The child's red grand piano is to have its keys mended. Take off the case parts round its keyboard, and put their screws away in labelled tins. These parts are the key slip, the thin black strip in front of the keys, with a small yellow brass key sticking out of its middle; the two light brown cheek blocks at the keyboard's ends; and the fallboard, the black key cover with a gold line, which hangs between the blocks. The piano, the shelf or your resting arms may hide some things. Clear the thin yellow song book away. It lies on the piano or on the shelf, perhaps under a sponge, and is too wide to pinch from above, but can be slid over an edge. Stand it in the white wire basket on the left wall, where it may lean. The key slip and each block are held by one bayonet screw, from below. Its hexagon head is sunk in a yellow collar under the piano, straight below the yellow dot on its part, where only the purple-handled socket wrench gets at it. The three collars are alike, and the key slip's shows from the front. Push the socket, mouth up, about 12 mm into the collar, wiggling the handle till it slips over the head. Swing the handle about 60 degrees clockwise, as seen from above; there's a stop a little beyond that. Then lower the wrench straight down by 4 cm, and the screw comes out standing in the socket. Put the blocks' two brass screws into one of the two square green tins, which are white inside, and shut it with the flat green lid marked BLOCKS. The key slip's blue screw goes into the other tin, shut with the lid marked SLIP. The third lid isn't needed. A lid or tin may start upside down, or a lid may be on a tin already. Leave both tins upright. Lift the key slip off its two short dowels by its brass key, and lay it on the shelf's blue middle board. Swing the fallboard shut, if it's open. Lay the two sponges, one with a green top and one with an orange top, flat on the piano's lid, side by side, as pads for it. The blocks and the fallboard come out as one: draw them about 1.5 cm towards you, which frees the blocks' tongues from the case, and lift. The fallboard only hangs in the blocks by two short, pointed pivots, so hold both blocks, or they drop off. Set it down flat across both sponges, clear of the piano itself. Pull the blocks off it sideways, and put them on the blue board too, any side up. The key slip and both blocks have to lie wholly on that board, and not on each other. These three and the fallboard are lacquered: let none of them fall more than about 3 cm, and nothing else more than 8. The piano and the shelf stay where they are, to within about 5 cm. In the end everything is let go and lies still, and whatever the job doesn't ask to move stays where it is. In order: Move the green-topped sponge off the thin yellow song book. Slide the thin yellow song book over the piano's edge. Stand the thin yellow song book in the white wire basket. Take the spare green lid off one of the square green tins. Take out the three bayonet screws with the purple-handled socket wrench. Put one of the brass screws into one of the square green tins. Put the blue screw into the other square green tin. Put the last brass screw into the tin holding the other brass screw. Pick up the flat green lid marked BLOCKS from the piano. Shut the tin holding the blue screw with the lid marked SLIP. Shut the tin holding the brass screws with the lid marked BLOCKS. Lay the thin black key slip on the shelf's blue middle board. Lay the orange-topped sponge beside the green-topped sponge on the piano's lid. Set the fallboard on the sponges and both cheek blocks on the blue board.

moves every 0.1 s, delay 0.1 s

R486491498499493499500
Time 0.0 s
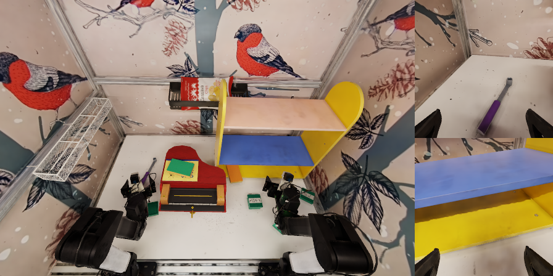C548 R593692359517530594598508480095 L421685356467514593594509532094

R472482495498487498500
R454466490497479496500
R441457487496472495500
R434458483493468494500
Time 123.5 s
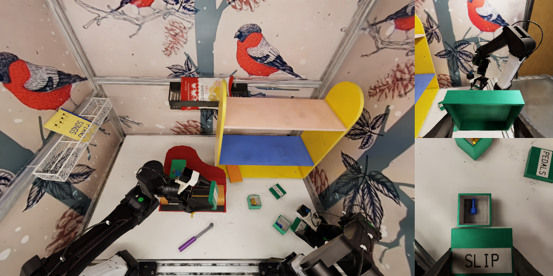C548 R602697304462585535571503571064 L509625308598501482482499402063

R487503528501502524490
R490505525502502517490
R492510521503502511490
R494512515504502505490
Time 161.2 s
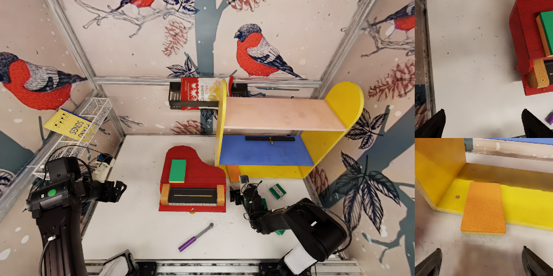C548 R546704357485545588598497519090 L417648327510582556598499483085

R503492504503502503500
R504496502501502502500
R503498501
R502498500
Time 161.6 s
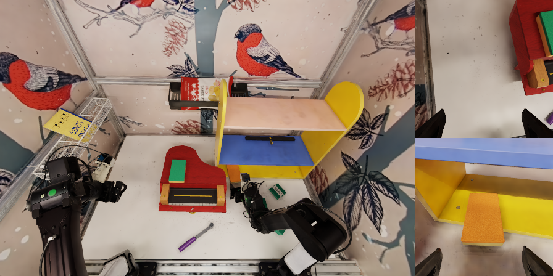C548 R546701358485541590598499517090 L417648327510582556598499483085

hold
hold
hold
R500503499
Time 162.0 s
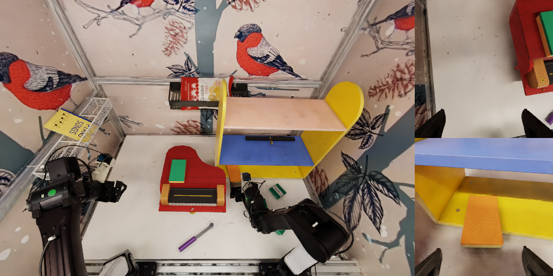C548 R546700359485540590599500516090 L417648327510582556598499483085

R498512509
R497520519499501499500
R494527527
R493528528
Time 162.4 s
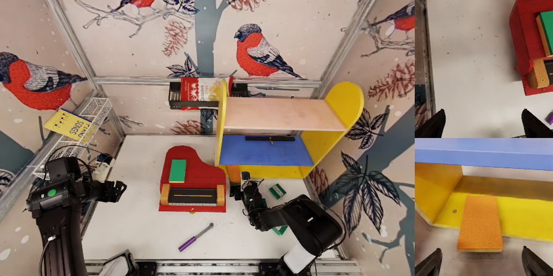C548 R546703362487542590599500515090 L417648327510582556598499483085

R492519523
R492513519502498501500
R492508510502497500500
R494506505501497500500
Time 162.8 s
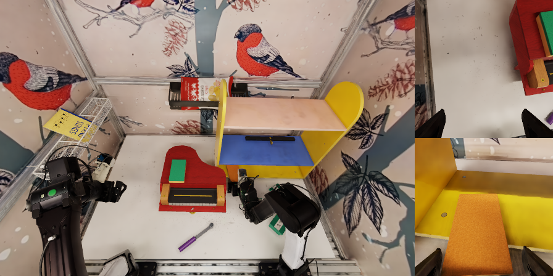C548 R545709370488542590599500513090 L417648327510582556598499483085

R496505501
R497506500
R497506499
R497506499
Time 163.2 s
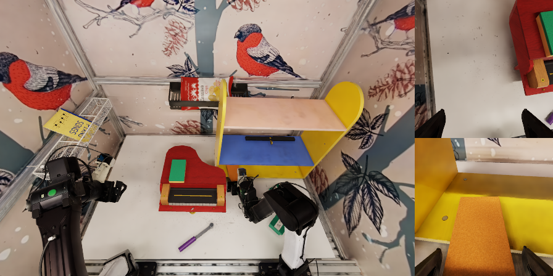C548 R545709370487541590599501513090 L417648327510582556598499483085

R497506499
R498504500
R499502500
hold
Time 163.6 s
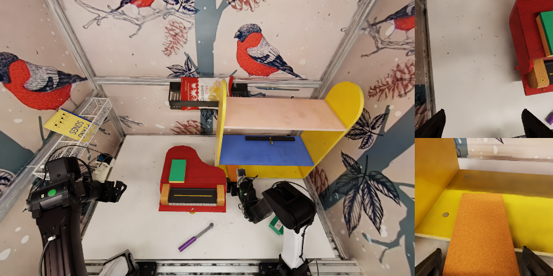C548 R544711370486542590599500515090 L417648327510582556598499483085

hold
hold
hold
R500501500500501500460
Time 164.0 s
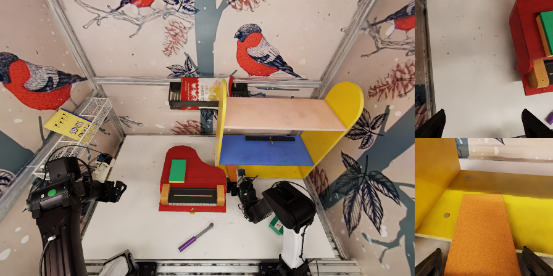C548 R544710370486541590599500516090 L417648327510582556598499483085

R500501500500501500460
R500500500500501500460
R501500500500501500460
R500499500500500500460
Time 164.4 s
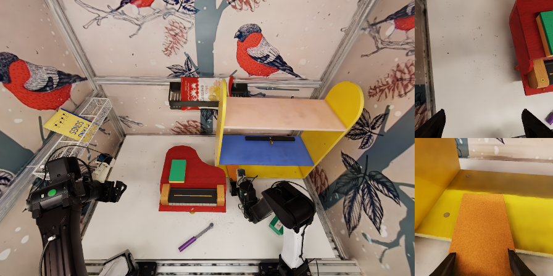C548 R544711370486541590599500516054 L417648327510582556598499483085

R501499500500501499460
R501487498
R502474497498500498490
R508467478497501498490
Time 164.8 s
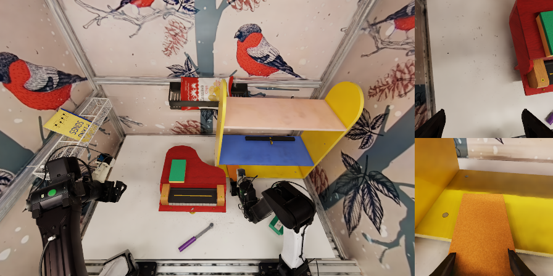C548 R544710370487542590599499515054 L417648327510582556598499483085

R513466460496502498490
R521477438494502498490
R526490426491502497490
R529492424492502497490
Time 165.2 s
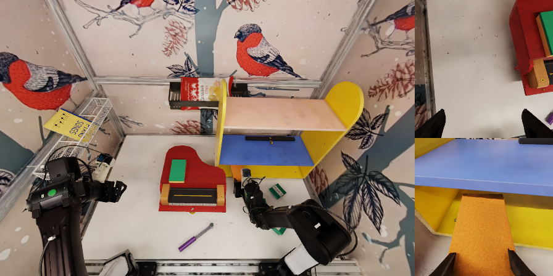C548 R546696363487539591599500514055 L417648327510582556598499483085

R529490426492503497490
R522482430492504497490
R517478432491505496490
R503480442487508493490
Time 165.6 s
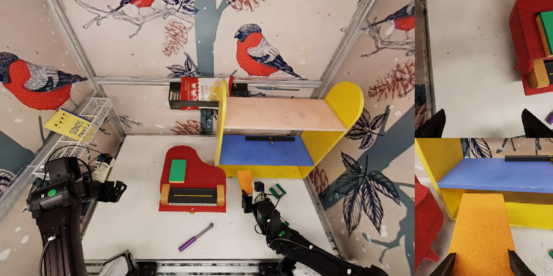C548 R550680338483534593599505516055 L417648327510582556598499483085

R494478455485512489490
R480480477486515488490
R475481493491518488490
R466486512497517493490
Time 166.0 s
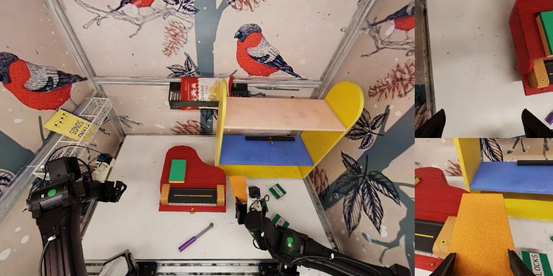C548 R537666326484543589599505516054 L417648327510582556598499483085

R456485522501514498490
R453488531504511500490
R450490537505509500490
R447493539505507500490
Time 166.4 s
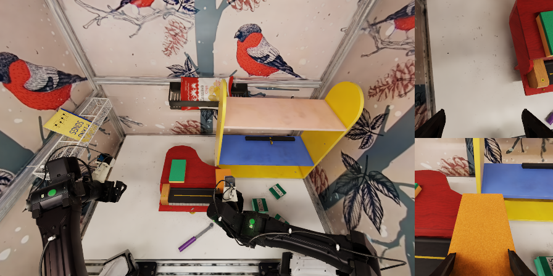C548 R519663334496545589600500504055 L417648327510582556598499483085

R445493540505506500490
R448492537505505499490
R452493534505505498490
R472510522503504496490
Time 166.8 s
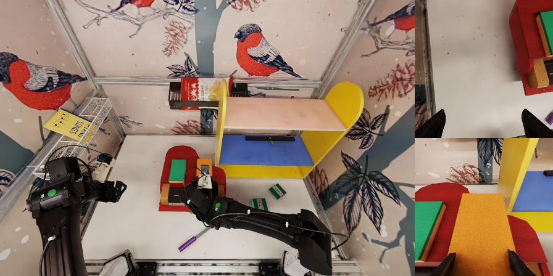C548 R498663346499542591600501501055 L417648327510582556598499483085

R491527513502504494490
R502531506500502495490
R502527504500501498490
R503517503
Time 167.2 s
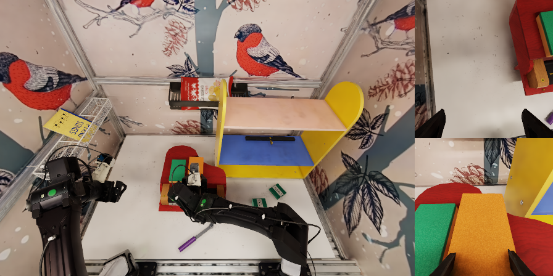C548 R491669351500541591600501499055 L417648327510582556598499483085

R504511501
R506509501499501497490
R507510500499501496490
R508511500499500495490
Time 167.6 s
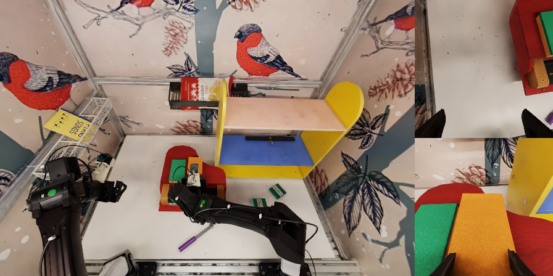C548 R490670351499539592600504499054 L417648327510582556598499483085

R508511500498500495490
R508509500498501495490
R505505500499501497490
R503504499
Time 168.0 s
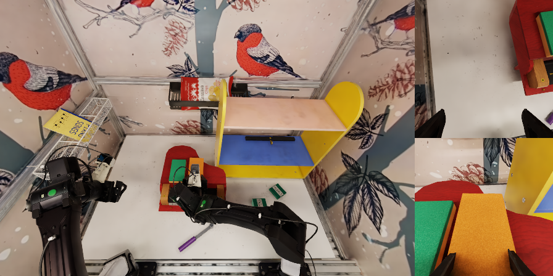C548 R491671352500540592600502499054 L417648327510582556598499483085

R502503498
R502503499
R502502499
hold
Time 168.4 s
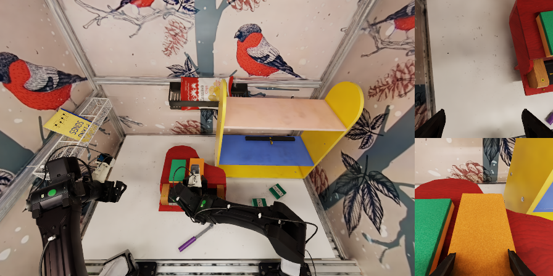C548 R491672351501541591600500499054 L417648327510582556598499483085

hold
hold
hold
R500500500500500500528 L513506497504499500470
